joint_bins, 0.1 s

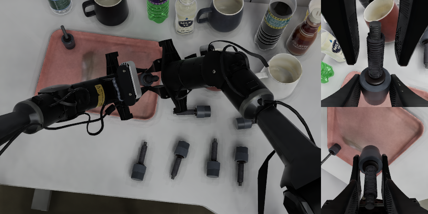R joints 32 110 -85 32 44 76, 359 28 176, 19 59 -79, -84 -32 -44, 29. L joints -24 100 -49 60 -22 -10, 375 54 131, 54 -63 -56, -83 -32 -45, 32. Camera 21 -26 950, 34 4 -94, 12 -99 0

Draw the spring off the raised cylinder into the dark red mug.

128 128 127 126 128 130 0 128 128 128 128 128 128 46
